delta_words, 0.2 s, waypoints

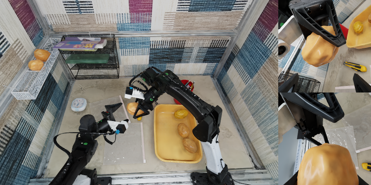R -16 639 403, -64 69 -33, -6 39 92, 63. L -80 644 401, 75 8 66, 27 87 -41, 93. Camera 885, 0 77 64, 100 0 0

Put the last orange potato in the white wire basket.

R right 0 close 33 L right 9 up 3 away 4 tipaway 0 open 1
